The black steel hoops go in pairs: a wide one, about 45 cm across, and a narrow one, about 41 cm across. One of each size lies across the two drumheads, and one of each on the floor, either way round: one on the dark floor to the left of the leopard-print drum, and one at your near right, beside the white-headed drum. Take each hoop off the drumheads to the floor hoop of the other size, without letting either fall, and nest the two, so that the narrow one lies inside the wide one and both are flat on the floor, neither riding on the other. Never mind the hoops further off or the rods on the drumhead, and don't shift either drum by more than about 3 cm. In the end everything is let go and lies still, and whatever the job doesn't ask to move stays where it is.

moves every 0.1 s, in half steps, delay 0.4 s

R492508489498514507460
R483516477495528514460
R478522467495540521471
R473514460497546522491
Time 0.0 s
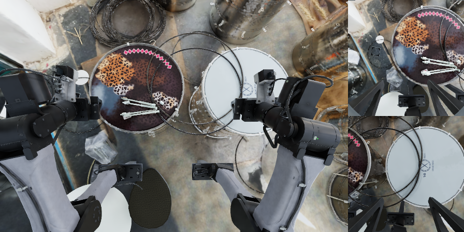C580 R568628285500588548600499502092 L434628282502588548600498498092

R473510460499550523495
R473512460499552523500
R473518460498552524500
R474520462496554525500
R477520462498554524500
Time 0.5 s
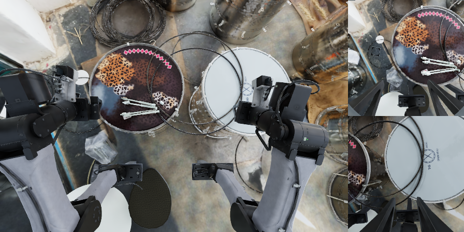C580 R565633280499590543599508485045 L434628282502588548600498498092

R478520464498554524500
R477522462498554524500
R476522463498554524500
R476526463496556525500
R477528465496556525500
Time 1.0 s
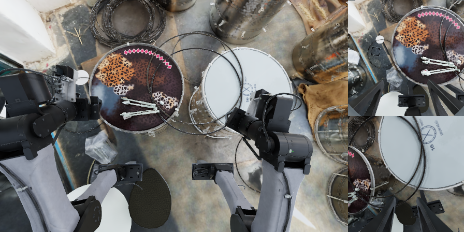C580 R560638273498592539588520457044 L434628282502588548600498498092

R478528464496556525500
R478528464496556525500
R479526465497552522500
R483524470497548520500
R487520475497542517500
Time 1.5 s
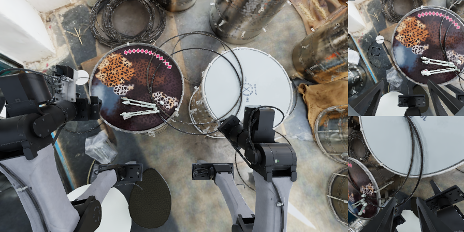C580 R555645266496593535568529432044 L434628282502588548600498498092

R493512483498530511500
R495510486499526508500
R495508486500522507500
R495512484499520506500
R497510482499520506500
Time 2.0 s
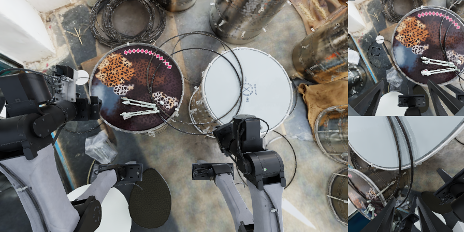C580 R551651260493594534543533416044 L434628282502588548600498498092

R497510482499520506500
R495510484499520506500
R498508487501514504500
R503502490500510503500
R505500494500508500500
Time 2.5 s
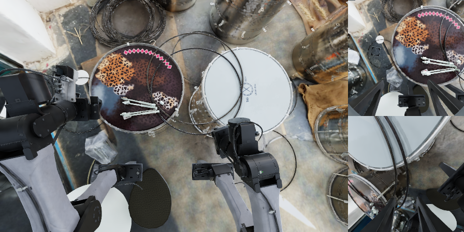C580 R549654258492594533532534412044 L434628282502588548600498498092

R504498495
R502498493
R505500494
R505498494
R505498494
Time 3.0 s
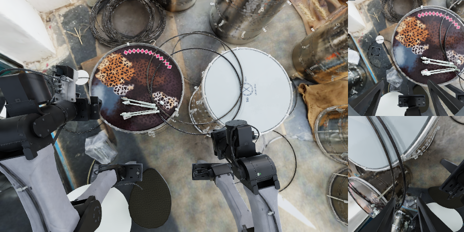C580 R548655257491594533526535410044 L434628282502588548600498498092

R504498492
R504498492
R505500494
R505498494
R504498492
R504500492
R504518505
R503536515
R504550522
R502548526
R500542527
R497542527
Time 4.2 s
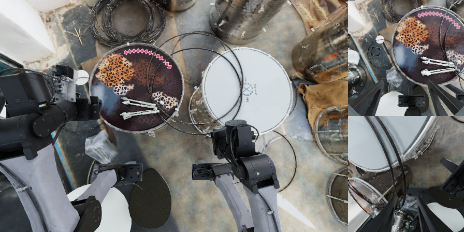C580 R548657257491594533524534409044 L434628282502588548600498498092

R499528518
R501512512
R502500506504498499460
R502500503502498499460
R503502498499498498479
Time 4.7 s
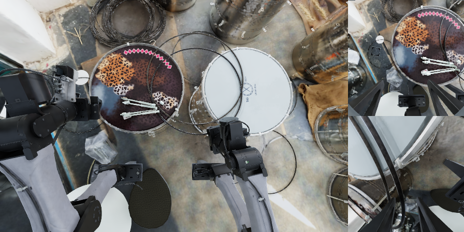C580 R548667261491594533524534409044 L434628282502588548600498498092

R502504496498498497493
R502502496499498498493
R504502495499498498493
R503478498503498498506
R502456496506498498500
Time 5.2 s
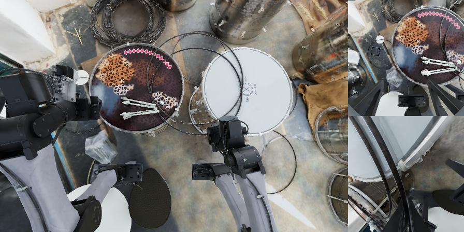C580 R548667263491593535523536410008 L434628282502588548600498498092

R502436499507498500500
R503420500510498500500
R502412506514498502500
R500416507516498501500
R499420506514496502500
R498422507514496502500
R498424507514496502500
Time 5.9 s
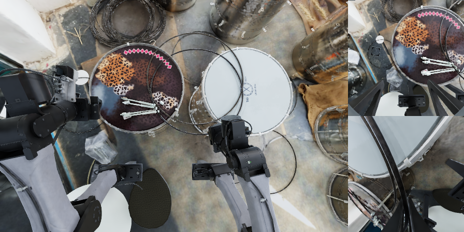C580 R548661263491593536523537410009 L434628282502588548600498498092

R496426508514496502500
R496430508514496502500
R494434509514496502500
R496438508514496502500
R497440510514498502500
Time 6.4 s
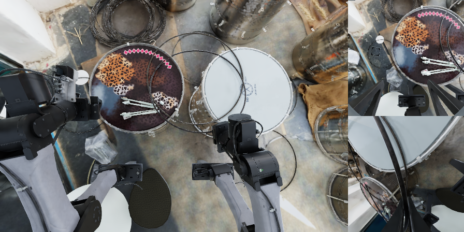C580 R548649264490590541522543412009 L434628282502588548600498498092

R496442508514498502500
R496444508514498502500
R498456504511498502500
R497466500508496501500
R498474497507496500500
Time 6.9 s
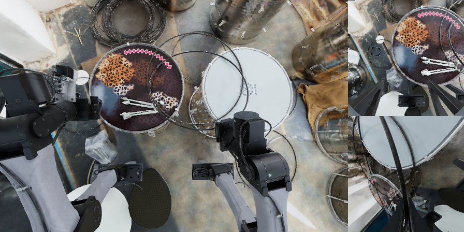C580 R547641267489588546521547414008 L434628282502588548600498498092

R498474497507496500500
R498474497507496500500
R498474497507496500500
R498474497507496500500
R498474497507496500500
R498478497506496501500
R499486498
R499494498
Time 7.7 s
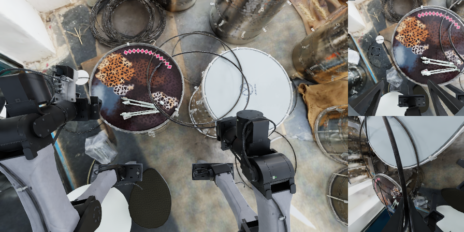C580 R547638268488587548521549415008 L434628282502588548600498498092

R498498497
R498498497
R498498497
R498498497
R498498497
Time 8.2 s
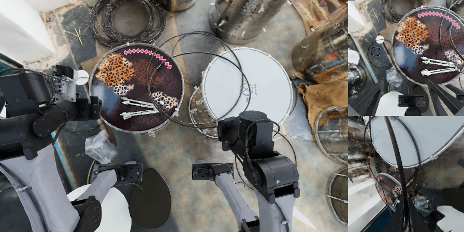C580 R547635268488586550521551417008 L434628282502588548600498498092

R498498497
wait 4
R498462507514498502500
R495426514525500507500
R490386527538500512500
R488366538548500514500
R484364546549500516504
R481362559550502518500
R478352571554502520490
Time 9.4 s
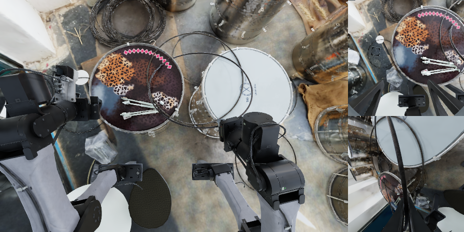C580 R547629268487582556522557421008 L434628282502588548600498498092

R477338579558502522494
R481374571549502519494
R481352571555502521494
R479326570565502524494
R482336560562502524494
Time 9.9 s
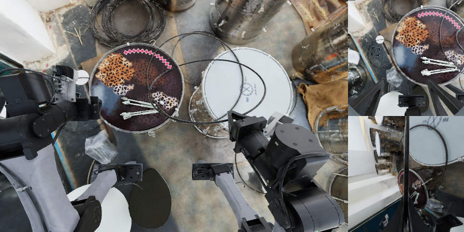C580 R546605272483565574520576439007 L434628282502588548600498498092

R483322557569502526494
R487360547557504523494
R486340548562502527494
R495320551570506528494
R499334546566506526494
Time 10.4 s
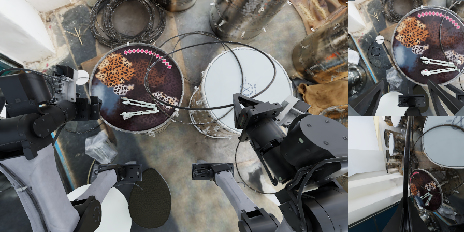C580 R544590279480551583518586452007 L434628282502588548600498498092

R500356537558506524494
R511340534563508525494
R510358530557508523494
R539344536562518524494
R537360530557518523494
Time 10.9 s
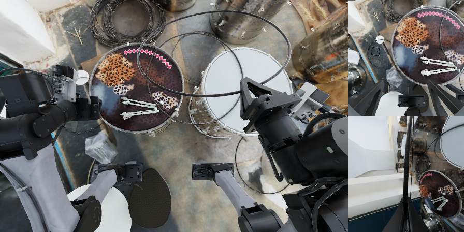C580 R543576283477536591515593467007 L434628282502588548600498498092

R563346531563528521494
R547358523557522520494
R564372520553528518494
R582388517549534516494
R592400514545538514494
